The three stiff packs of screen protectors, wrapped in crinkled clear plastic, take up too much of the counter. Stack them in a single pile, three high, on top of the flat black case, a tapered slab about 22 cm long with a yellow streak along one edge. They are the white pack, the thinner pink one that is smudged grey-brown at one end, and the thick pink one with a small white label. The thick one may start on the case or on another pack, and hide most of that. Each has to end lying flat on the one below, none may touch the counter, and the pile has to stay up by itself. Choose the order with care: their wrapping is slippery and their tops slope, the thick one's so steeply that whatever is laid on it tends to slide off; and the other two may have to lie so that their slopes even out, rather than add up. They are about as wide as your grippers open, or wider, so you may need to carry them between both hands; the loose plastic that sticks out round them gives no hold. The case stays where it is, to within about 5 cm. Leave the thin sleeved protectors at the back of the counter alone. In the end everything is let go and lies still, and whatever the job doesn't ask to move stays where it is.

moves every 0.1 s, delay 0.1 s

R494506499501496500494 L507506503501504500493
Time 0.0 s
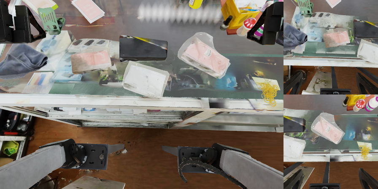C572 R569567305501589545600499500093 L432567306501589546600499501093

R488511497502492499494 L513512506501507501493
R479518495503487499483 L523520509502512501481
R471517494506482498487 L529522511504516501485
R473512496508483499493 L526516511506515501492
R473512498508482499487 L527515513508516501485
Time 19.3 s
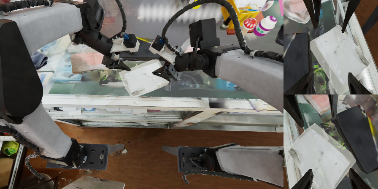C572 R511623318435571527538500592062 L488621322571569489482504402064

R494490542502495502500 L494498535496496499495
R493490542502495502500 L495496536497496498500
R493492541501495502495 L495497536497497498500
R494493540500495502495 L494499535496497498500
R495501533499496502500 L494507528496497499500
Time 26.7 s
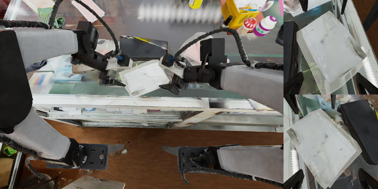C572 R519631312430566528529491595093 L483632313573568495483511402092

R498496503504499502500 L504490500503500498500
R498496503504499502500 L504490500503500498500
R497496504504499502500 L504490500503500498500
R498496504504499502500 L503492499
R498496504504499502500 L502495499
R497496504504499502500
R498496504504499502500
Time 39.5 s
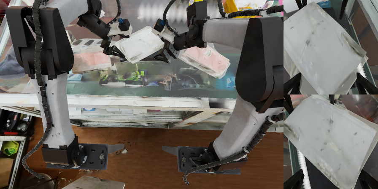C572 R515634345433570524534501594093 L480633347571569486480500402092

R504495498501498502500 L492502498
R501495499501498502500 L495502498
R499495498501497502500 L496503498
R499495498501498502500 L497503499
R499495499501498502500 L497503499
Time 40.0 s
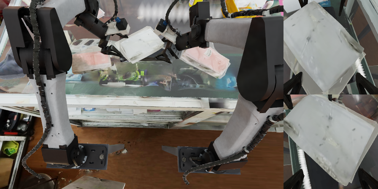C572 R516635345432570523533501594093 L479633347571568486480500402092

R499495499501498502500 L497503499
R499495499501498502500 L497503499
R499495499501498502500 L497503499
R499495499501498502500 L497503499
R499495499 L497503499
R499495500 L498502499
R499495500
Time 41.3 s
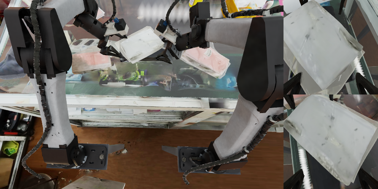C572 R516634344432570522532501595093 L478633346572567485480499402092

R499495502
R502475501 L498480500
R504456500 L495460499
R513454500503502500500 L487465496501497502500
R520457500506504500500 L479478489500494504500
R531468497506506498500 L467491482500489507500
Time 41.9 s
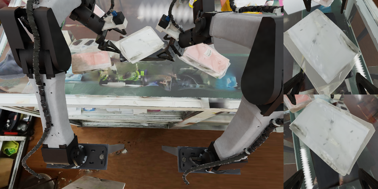C572 R518628344432570522533502594093 L477627347573567485481499402092

R539480493505507496500 L460494485504486510500
R536488491503507495500 L462494492507486512500
R538491491504507494500 L460494497509486514500
R540491493505508493500 L459498497508485515500
R537492494505507493500 L462501496506486514500
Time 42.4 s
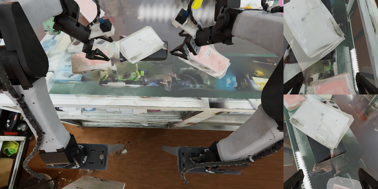C572 R532622342436571531543499590093 L464628338569572494496495400092

R540494495505508492500 L459502495505485514500
R541497494506508491500 L457502495505484515500
R538499494505507491500 L461501494505486514500
R537501496506507491500 L468500498505488512500
R532501499507506492500 L477499503505492510500
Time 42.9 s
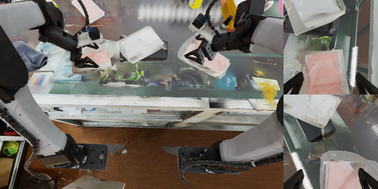C572 R547623338445574539552494585093 L450631332560580504514495401092

R528502499506505493500 L483500503504494509500
R525500501506504493500 L486500502504495508500
R521497503507503493500 L487499500504495507500
R517497502506503494500 L489496501504496506500
R514497502505502494500 L490493503505497505500
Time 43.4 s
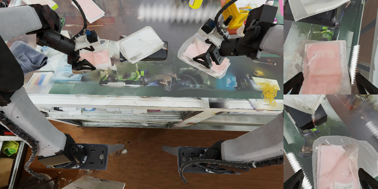C572 R556626337451575543557490582093 L447634332556583507519495402092

R514496503505502495500 L492491504505497505500
R513497503505502495500 L493491504505498505500
R513498502505502495500 L493491503504498505500
R512499501505502495500 L493492503504498505500
R510497502504502495500 L493491503504498505500
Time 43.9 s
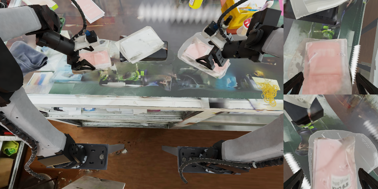C572 R560628337453576545559488580093 L446634332555583508520496402092

R508495503504501495500 L493491503504498505500
R506493504504501496500 L494491503504498505500
R506493504504501496500 L494491502504498504500
R505493504504501496500 L494491503504498504500
R505493504504501496500 L494491503504498504500
R505493503504501496500 L494491503504498504500
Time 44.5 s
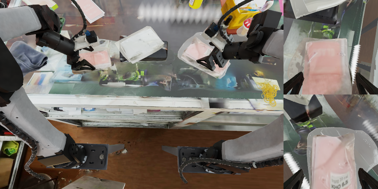C572 R561628336454576546559487580093 L446634332555583508520496402092

R505493503504501497500 L494491503504498504500
R505493503504501497500 L494491503504498504500
R505493503504501497500 L494492502504498504500
R504493502504501497500 L496496501502498503500
R504493502503501497500 L497500500
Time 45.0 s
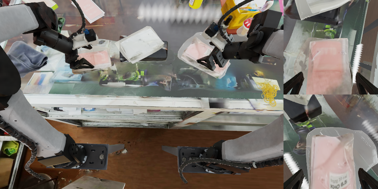C572 R561628337454576547559487580093 L445631333553584511521500402092

R504493502503501497500 L498503500
R504493503503501497500 L499503499
R504493503503501497500 L499503499
R504493503503501497500 L499503499
R504493503503501497500 L499503499
R504493503504501497500 L499503499
R504493503503500497500 L499503499
R503494502503500498500 L500502500
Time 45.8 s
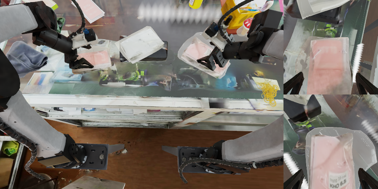C572 R561628337455576547559485579093 L444631333552585512522500402092

R502497501
R502497501
R502497501
R502497501
R502497501
R502497501
R502498501
R502499501
hold
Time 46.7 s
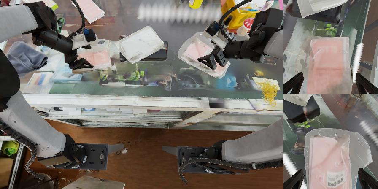C572 R562626337456575549559483579093 L444631333551585512522500402092

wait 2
L500503502495500499500
L499504503491500498500
L500504503491500498500
L501506498492500498500
L502505493494500499500
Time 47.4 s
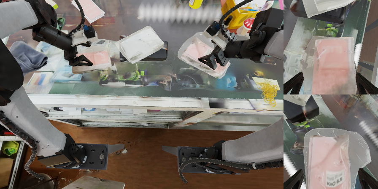C572 R562626337456575549559483579093 L444631335552585509522497403092

L501503494495500499500
L501503496496500499500
L501503497497500499500
L501503498497500499500
L501503498
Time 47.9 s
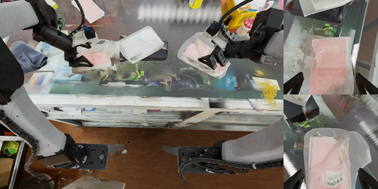C572 R562626337456575549559483579093 L444632334552585507522495403092

L501503498
L501503498
L501503498
L501503498
L501503498
L500502499
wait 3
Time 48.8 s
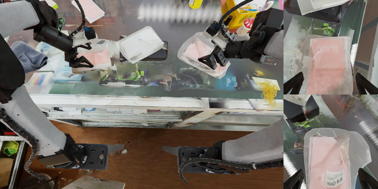C572 R562626337456575549559483579093 L444632333553585505522492403092

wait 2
L500506498498500500500
L500511497497500499500
L500514496496500499500
L500513495496500499500
L500510496496500499500
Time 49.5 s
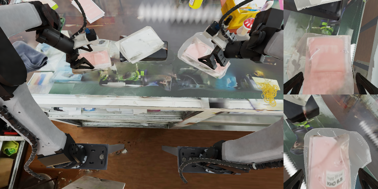C572 R562626337456575549559483579093 L444635333553585502522489403092

L500510496496500500500
L500510495496500499500
L500507496
L499503497
L499499498500500500500
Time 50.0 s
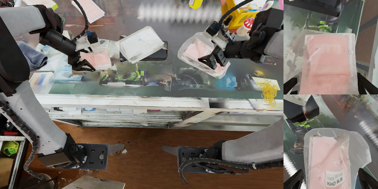C572 R562626337456575549559483579093 L444639332554584499522485404092

L499498498
L499498498
L499498498
L499498498
L499498498
L499498498
L499498498
L499499498
L500499498
L500499498
L500499499
hold
L501499499
L500499499
L500499499
L500499499
L500499499
L501499499502500501500
L501500498505500501500
L500500499507500502500
L500500500508500502500
L499500504507500502500
L499499505506500502500
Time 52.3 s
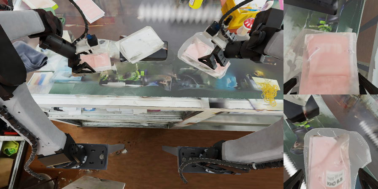C572 R562627337456575549559483579093 L444639330554584502523488403092

L499499505504500502500
L499498505504500501500
L499498505503500501500
L499498505503500501500
L499498505503500501500
L499498505503500501500
L499498505503500501500
L499498505503500501500
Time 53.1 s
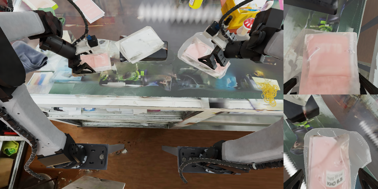C572 R562627337456575549559483579093 L444639330553584504523490403092

L499498504503500501500
L499498504
L500498503
L500498503
L500498503
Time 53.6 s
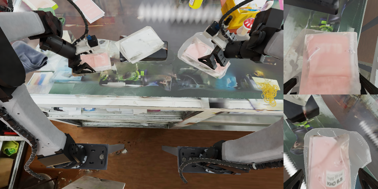C572 R562627337456575549559483579093 L444640330553585505523491403092

L500498503
L500498503
L500498503
L500498503
L500498503
L500498502
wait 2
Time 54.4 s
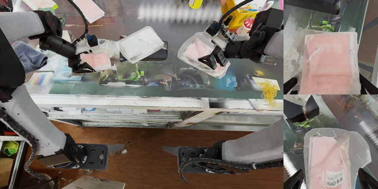C572 R562627337456575549559483579093 L444639331553585506523492403092

hold
L500499500500500500480
L500499500500500500480
L501499500500500500483
L501499500500500500483
L501499500500500500483
L501488500
L501477500
L509459503500499500490
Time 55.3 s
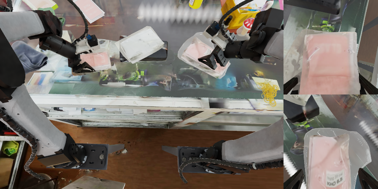C572 R562627337456575549559483579093 L444639331552585506523493403090

L517443507501498499490
L530438512501495498490
L543441513500493497490
L549460512498491496490
L548476513497490496490
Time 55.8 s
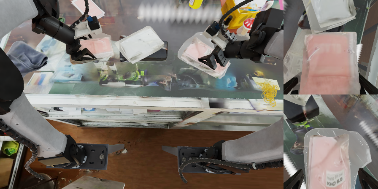C572 R562627337456575549559483579093 L452621336550586512526498403090

L542486514498489496490
L540490521501488497490
L541490526503488497490
L542490528505488497490
L543491529505488497490
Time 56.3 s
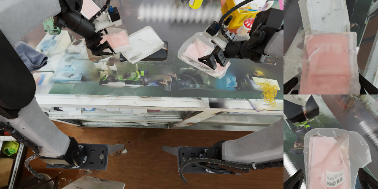C572 R562627337456575549559483579093 L469618339551585513535493407090

L543492531506488498490
L542492532506488498490
L540495533506489498490
L535500531504490497490
L528506528503491498490
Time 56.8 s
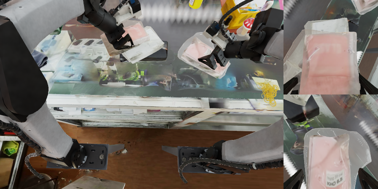C572 R562627337456575549559483579093 L486615344549584522544498410090

L523508525502492498490
L520505523503494499490
L517502522504495498490
L515503520505497498490
L513506518504497498490
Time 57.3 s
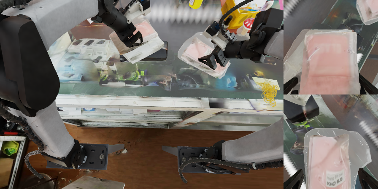C572 R562627337456575549559483579093 L492617348547584525551497414090

L512509517504498499490
L512511516503498499490
L512512515503499499490
L511511514503499499490
L509509513503499498490
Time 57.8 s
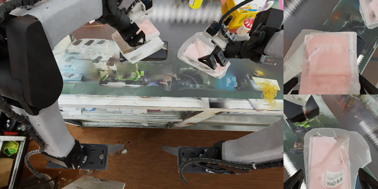C572 R562627337456575549559483579093 L494619350547584528553498415090

L508507512503500498490
L507507511
L507508509
L506508509
L506508509
L506508508
L506508508
L506508508
L506508508
L506508508
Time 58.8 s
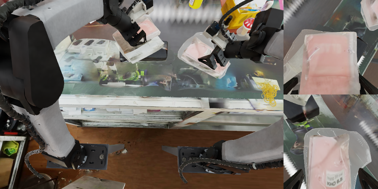C572 R562627337456575549559483579093 L495619351547583529553499415090

L506508507
L505505505
L504500503
L503497503
L503496502
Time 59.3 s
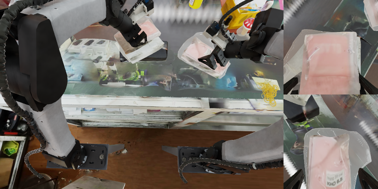C572 R562627337456575549559483579093 L496621352547583529553499415090

L503497502
L503497502
L503497502
L503497501
L502497501
L502497501
L502497502
L502497501
L502497501
L502497501
R502501498500501499500 L502504501499500500490
R504502497 L502512500497500501490
R506502497501502498500 L501518500496500501490
R507500498503502498500 L501521499495500501490
R507499498504502497500 L501512500497500501490
R507496499504501497500 L499509500498500502490
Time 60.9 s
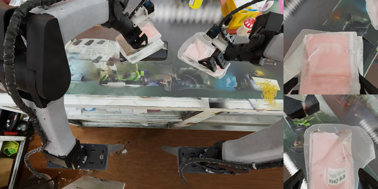C572 R563629336457576549560484578093 L497625352548583527553497415090

R506493502505501497500 L498509499498500502490
R505489504505500497500 L497509499497500502490
R503489503504500498500 L497506499498500502514
R502489503504500498500 L497503499
R502489503504500498500 L497499499500500502500
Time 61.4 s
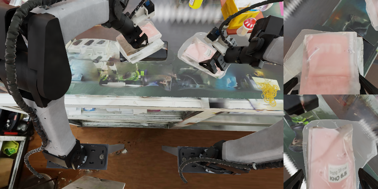C572 R564630335458576550561483578093 L497625353548583527553497415091

R502490503504500498500 L498496499
R502489503504500498500 L498484500503500501500
R502490502503500498500 L498471501506500500500
R502490502503500498500 L498462501508500499500
R501490502503500498500 L498453501510500498500
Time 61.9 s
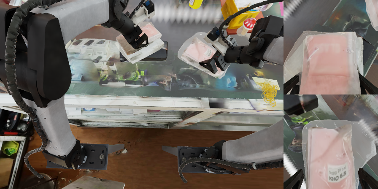C572 R565630335459576550561482577093 L497624353548583528553497415092

R501490502503500498500 L498452501510500498500
R501490502503500498500 L498458500509500499500
R501490502503500499500 L489471492506500500500
R501490502503500499500 L481481485503500500500
R501491502503500499500 L470486475
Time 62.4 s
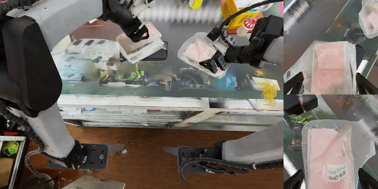C572 R565630335459576550561482577093 L497613353551579534553503415092

R501493501 L464489470
R501493501 L461489470
R501493501 L463488471503501501500
R501494501 L465489470504502500500
R500494501 L466491469503503500500
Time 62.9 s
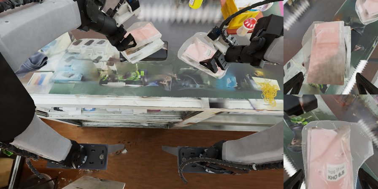C572 R565629335459576551561481577093 L484612342550579535555503416092

R501494501 L465492468503503500500
R501494501 L465492468502503500500
R501494501 L466494465501503501500
R501494501 L468496464500503501500
R501494501 L472498465499504501500
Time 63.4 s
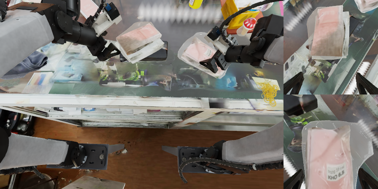C572 R565629335459576551561481577093 L470609332549578538556506417092

R500495501 L476499468499504500500
R500497501 L481500471498504500500
L485500473498504500500
L488500476498504500500
L490500478498503500500
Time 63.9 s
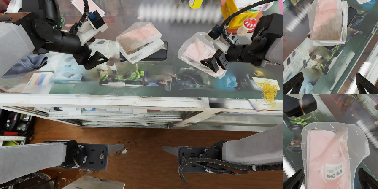C572 R565628336460575552561479577093 L461609325549578539555507417092

L492500479498503500500
L493500480498502499500
L493500481498502499500
L493500481497502499500
L495500482497502499500
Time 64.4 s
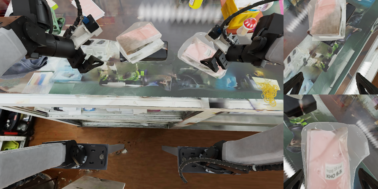C572 R565628336460575552561479577093 L457609322549578539555507416092

L497500484497502499500
L499500485498502499500
L500500486
L500500487
L500499488
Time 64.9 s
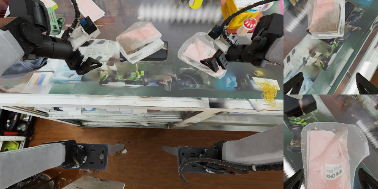C572 R565628336460575552561479577093 L457609321550578538554507416092

L499499488
L499499488
L500499488
L500499488
L500499488
L500499488
L500499488
L500500490
L500501493
L500502496
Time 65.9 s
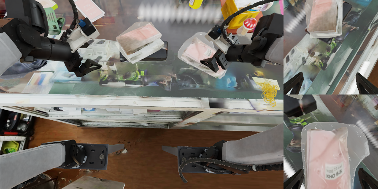C572 R565628336460575552561479577093 L456608319550578537553506416092

L500502498
L500501498
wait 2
R499509498497500501500
R499515497495500501500
R499520496494500502500
R499524495493500502500
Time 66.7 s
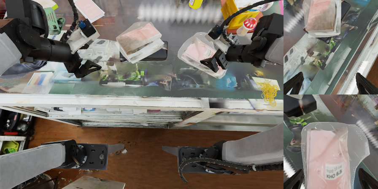C572 R565628336460575552561480577093 L456608318551578536553505415092

R499523495493500502500
R499520495494500502500
R500518496495500502500
R500511497497500501500
R500504499
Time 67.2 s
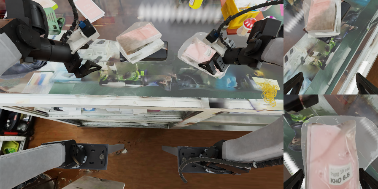C572 R565633335458577548561484578093 L456608318551578536553505415092

R500503498
R500503498
R500503498
R500503498
R500503498
R501503498
R501502499
R501502500
R501502500
R501502500
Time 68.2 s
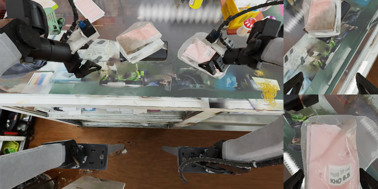C572 R565633335458577548561485578093 L456608318551578536553505415092

R501502500
R501502500
R501502500
hold
hold
